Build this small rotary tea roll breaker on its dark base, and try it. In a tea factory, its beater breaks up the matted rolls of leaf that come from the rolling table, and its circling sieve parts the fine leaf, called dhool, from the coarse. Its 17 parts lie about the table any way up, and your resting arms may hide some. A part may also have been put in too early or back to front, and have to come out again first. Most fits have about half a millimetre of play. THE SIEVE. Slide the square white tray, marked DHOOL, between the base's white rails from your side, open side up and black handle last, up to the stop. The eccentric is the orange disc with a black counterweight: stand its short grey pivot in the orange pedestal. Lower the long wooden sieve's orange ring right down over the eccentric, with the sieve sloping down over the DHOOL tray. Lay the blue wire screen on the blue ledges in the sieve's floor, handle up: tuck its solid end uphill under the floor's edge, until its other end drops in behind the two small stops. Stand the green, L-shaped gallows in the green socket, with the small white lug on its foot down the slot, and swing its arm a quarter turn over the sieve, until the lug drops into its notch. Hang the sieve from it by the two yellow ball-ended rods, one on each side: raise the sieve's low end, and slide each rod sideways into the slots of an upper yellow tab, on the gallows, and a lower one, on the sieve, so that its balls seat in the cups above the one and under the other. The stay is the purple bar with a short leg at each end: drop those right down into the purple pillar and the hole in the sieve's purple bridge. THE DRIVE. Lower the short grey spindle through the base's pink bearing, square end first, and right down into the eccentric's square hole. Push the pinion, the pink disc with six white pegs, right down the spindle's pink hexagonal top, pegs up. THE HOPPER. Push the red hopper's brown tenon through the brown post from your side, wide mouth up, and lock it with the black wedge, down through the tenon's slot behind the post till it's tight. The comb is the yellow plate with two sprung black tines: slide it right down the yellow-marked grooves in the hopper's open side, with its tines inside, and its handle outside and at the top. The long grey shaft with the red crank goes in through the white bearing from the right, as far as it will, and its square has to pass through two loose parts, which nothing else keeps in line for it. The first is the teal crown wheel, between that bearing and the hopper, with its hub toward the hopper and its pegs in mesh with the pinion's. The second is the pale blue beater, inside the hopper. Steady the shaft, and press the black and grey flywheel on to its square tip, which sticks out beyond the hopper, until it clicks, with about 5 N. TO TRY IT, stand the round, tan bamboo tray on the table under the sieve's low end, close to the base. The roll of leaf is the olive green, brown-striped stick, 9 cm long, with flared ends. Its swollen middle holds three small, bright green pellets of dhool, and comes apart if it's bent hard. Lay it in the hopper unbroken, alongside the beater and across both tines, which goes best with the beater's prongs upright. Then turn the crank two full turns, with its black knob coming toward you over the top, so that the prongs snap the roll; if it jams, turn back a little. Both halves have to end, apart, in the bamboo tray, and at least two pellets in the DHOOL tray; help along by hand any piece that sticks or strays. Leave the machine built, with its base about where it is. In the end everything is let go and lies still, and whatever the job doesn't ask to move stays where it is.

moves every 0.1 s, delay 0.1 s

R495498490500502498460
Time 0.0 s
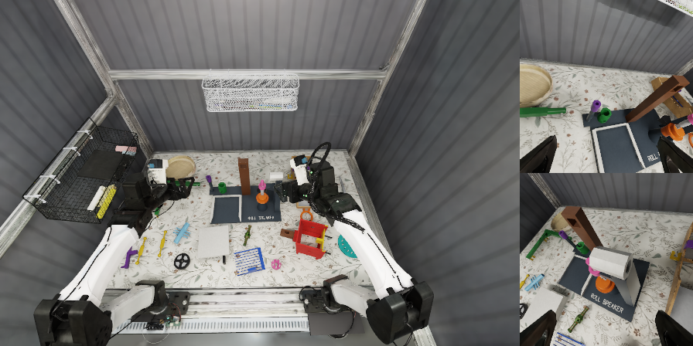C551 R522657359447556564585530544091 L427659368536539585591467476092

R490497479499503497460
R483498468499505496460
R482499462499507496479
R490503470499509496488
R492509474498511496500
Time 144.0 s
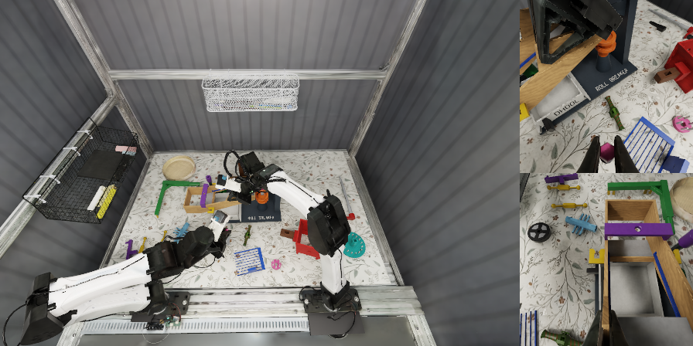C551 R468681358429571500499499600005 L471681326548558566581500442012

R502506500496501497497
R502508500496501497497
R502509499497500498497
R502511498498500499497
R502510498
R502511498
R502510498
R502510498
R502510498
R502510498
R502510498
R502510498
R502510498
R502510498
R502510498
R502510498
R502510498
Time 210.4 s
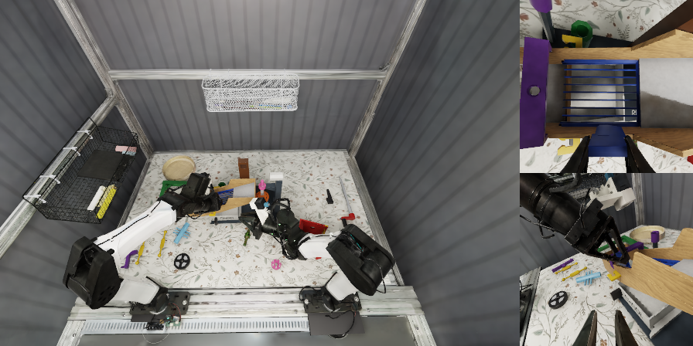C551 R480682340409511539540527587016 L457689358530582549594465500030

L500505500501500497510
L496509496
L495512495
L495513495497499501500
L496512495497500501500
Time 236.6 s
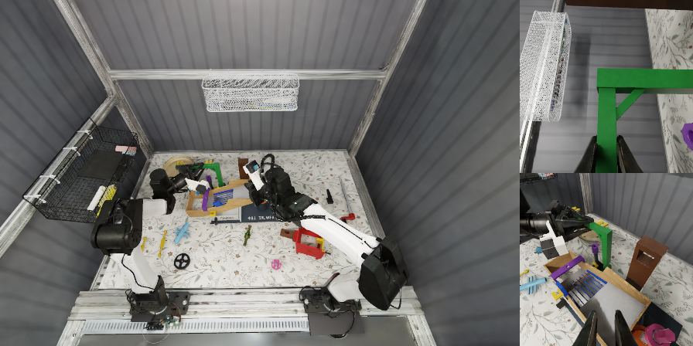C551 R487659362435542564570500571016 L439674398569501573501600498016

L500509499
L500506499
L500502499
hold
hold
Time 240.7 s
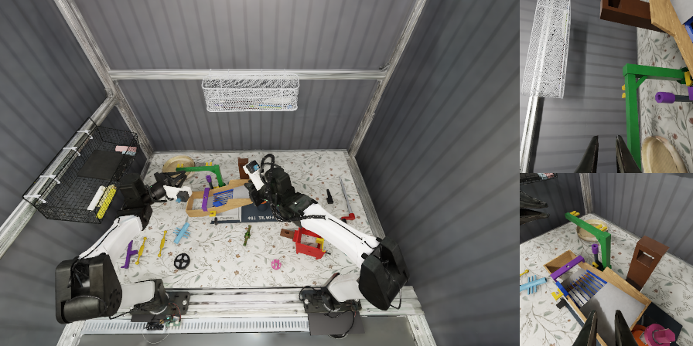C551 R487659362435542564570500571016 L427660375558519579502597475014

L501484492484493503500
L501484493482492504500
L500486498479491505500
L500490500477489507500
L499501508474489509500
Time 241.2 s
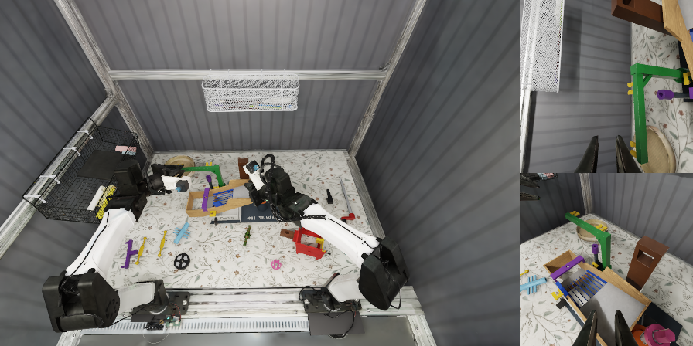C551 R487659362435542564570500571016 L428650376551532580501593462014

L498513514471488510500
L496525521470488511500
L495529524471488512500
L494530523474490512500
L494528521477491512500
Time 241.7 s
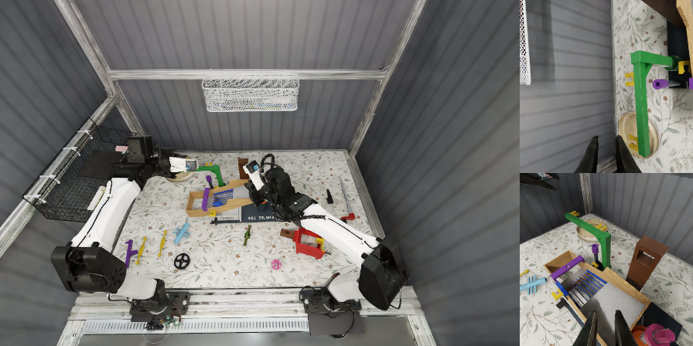C551 R487659362435542564570500571016 L429652389535561571495577436014

L495526516481492511500
L497523514484494510500
L498521512486495509500
L498519513487496508500
L498519513488496508500
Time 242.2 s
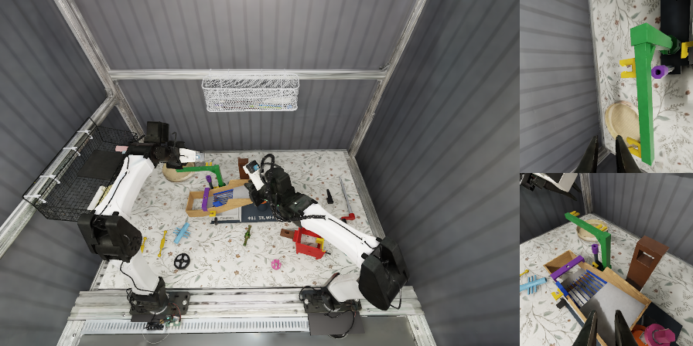C551 R487659362435542564570500571016 L427660398522576561492564424014

L499519512488497507500
L500520511488497507500
L500518509489498507500
L500515503491498506500
L500514499491499505500
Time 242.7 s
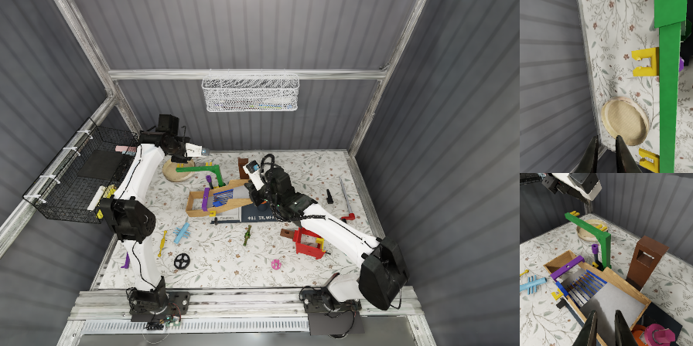C551 R487659362435542564570500571016 L427666407514583555489556418014

L501512499492499504500
L502510501493499504500
L502511499494500504500
L502511498493500503500
L502510498493500503500
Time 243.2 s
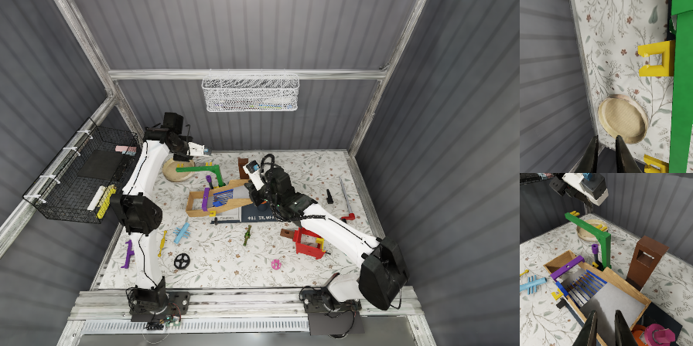C551 R487659362435542564570500571016 L426668409510586551488552415014

L502509501494500503500
L502512499493500504500
L503512495493500503500
L503509493494501502500
L503507491495501502500
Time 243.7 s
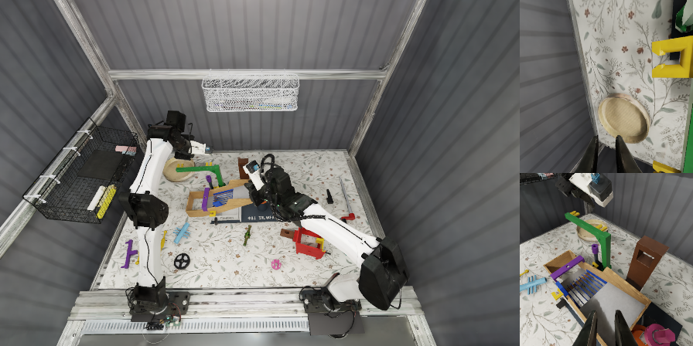C551 R487659362435542564570500571016 L426669411508587549488550414014

L503505493496501501500
L503504494497501501500
L503504494497501501500
L503504495
L502503496
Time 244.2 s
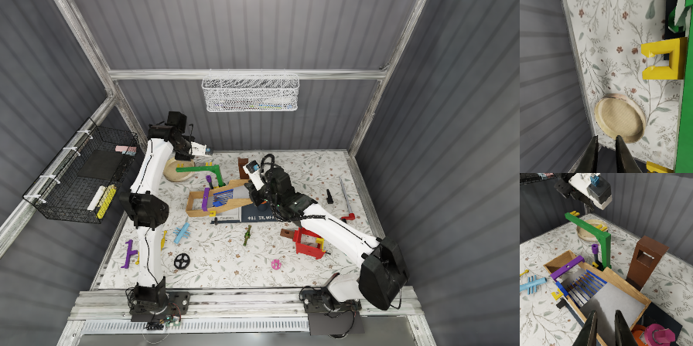C551 R487659362435542564570500571016 L427670410507588547487548413014

L501502498
L500502499
hold
hold
L500505501
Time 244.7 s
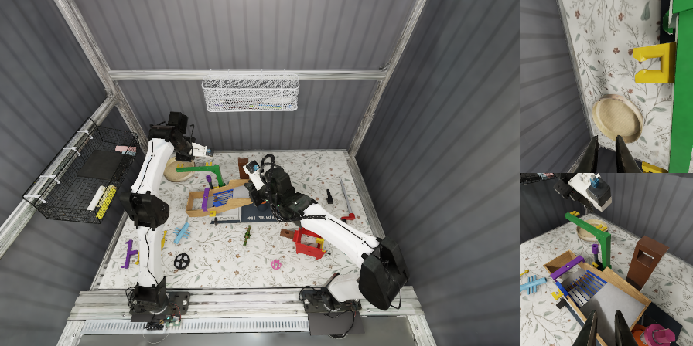C551 R487659362435542564570500571016 L427671409507589546487546412014

L500510501
L500514501
L500506503504500500500
L500494504508500499500
L501487505510500499500
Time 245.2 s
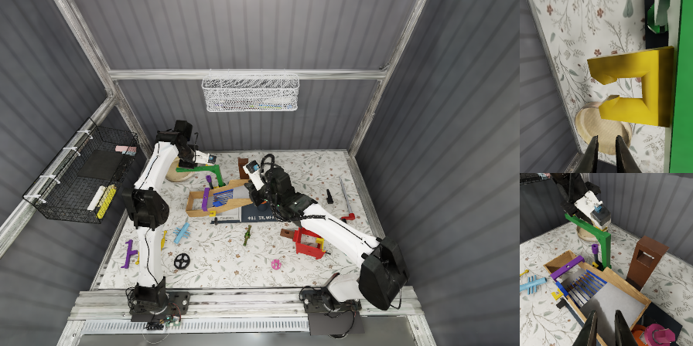C551 R487659362435542564570500571016 L427684408506593537486538408014

L501482499510500499500
L501483494509500499500
L499483487507500499500
L498481484507501499500
L497481481506502499500
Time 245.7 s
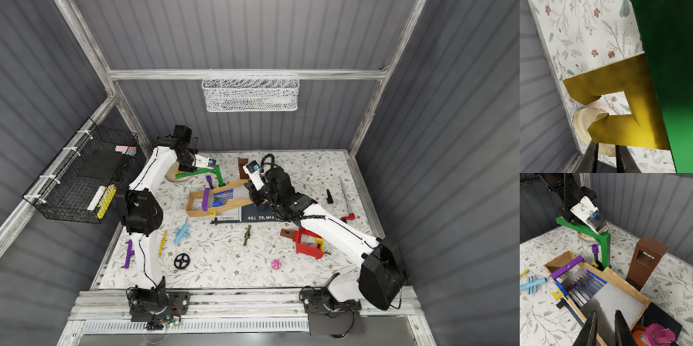C551 R487659362435542564570500571016 L426685404506591541486541410014

L497481480506503499500
L499481478506503499500
L501481478507504499500
L505482477507505498500
L508482477507505498500
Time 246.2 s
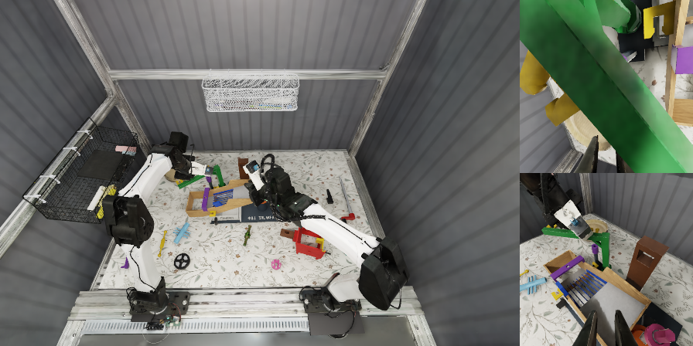C551 R487659362435542564570500571016 L425685394506591540484541410014

L512483478506506498500
L515483478506507497500
L517484479505507497500
L519486479505507497500
L521486481505507497500
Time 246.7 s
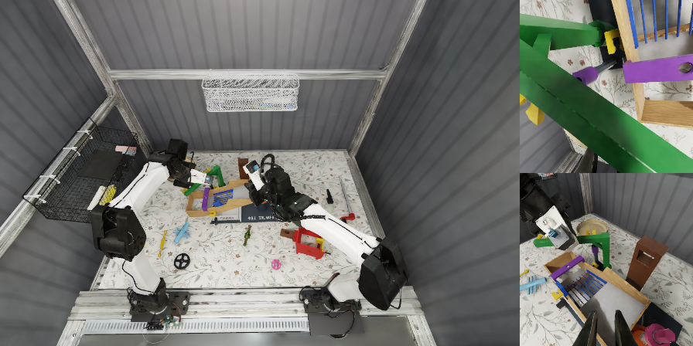C551 R487659362435542564570500571016 L429684384509591541478542412014

L523487481505507497500
L524487483505507497500
L525487484505507497500
L525487486504507497500
L526487488504507497500
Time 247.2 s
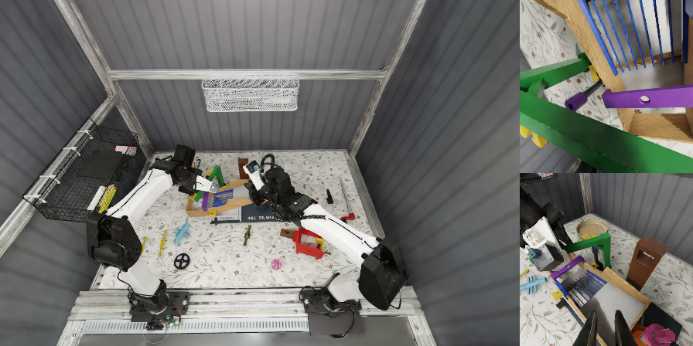C551 R487659362435542564570500571016 L438684376513591540469542415014

L524488490504506497500
L522489491504505497500
L518489493504504497500
L515488495504503497500
L512488497504502497500
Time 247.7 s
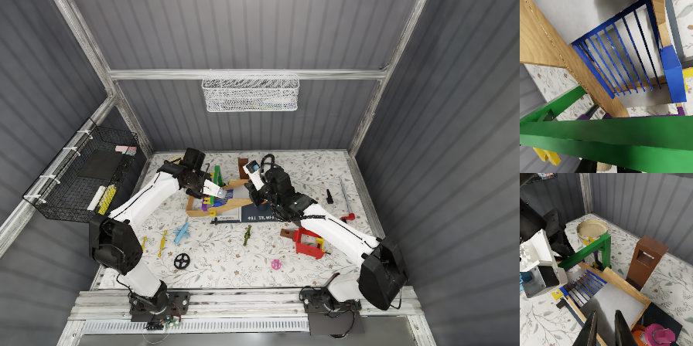C551 R487659362435542564570500571016 L446684373516591539462542417014

L511488498504501497500
L509488499504501497500
L506488500504500497500
L503488500504499497500
L500488500504499497500
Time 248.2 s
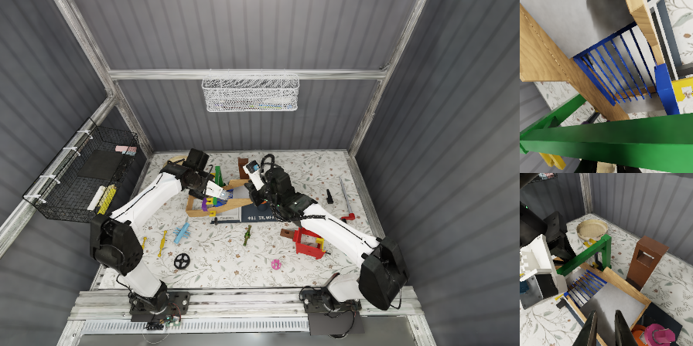C551 R487659362435542564570500571016 L449684372517591539460542419014

L497488500504499497500
L495488500504499497500
L494489500504499497500
L496488500504500497500
L497488501504500497500
L498487501504500496500
L499487501504500496500
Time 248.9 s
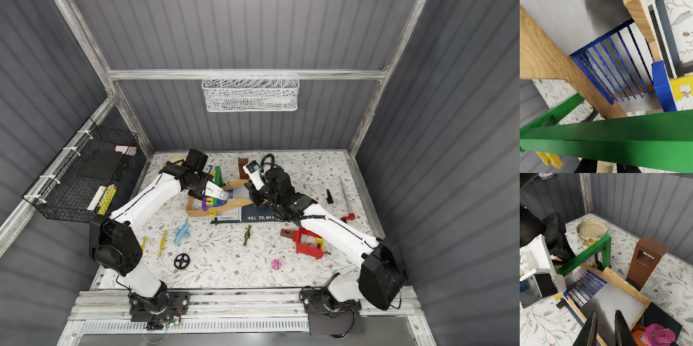C551 R487659362435542564570500571016 L448684372517591539460542418014

L499487500504500496500
L499489500503500497500
L500493500
hold
hold
